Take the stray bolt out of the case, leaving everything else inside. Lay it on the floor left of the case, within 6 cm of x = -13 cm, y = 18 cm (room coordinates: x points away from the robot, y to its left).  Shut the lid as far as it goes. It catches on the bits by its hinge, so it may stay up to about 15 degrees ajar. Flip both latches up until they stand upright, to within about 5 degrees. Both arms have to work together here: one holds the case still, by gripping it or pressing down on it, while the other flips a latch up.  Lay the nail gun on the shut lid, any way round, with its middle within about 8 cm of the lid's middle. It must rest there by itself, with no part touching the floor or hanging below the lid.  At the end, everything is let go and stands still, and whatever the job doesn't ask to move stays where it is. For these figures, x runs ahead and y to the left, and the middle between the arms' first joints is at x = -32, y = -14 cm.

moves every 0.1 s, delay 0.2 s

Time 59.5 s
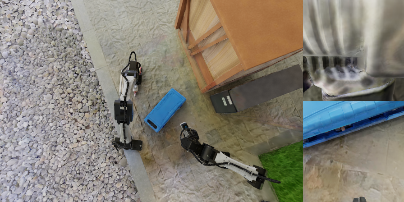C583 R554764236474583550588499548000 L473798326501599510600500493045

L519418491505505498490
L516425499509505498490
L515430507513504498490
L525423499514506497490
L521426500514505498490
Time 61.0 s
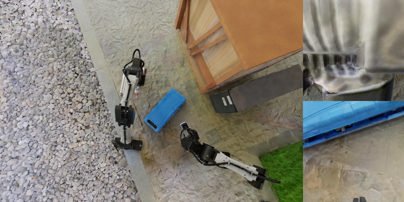C583 R554764236474583550588499548000 L481778318503600503599497486045

L526474479502509496490
L524480479502509495490
L525481478503509495490
L530479474503511494490
L526480478504510495490
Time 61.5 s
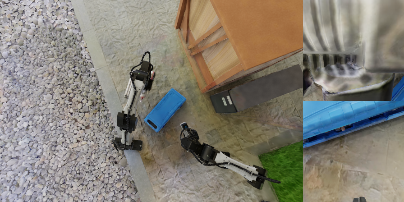C583 R554764236474583550588499548000 L493768309506600502596494473045

L529482475503510494490
L530487474502510494490
L532489470501511494490
L526491476501509494490
L529491475501508493490
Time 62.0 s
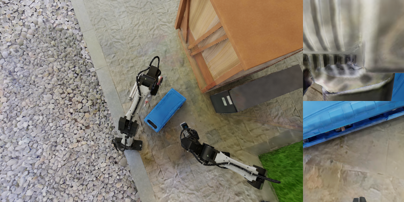C583 R554764236474583550588499548000 L503763300509600501592492461045

L530492474502507493490
L534493471502508493490
L529493477502505493490
L531494478502505492490
L531496478503504492490
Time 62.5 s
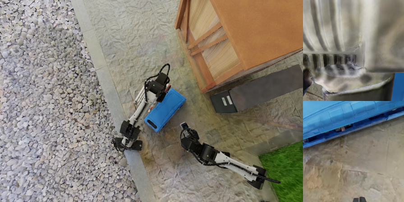C583 R554764236474583550588499548000 L513762290510599498586490451045

L534498475503505492490
L530497482503504491490
L534497483504505490490
L536498483504505489490
L531498486504503490490
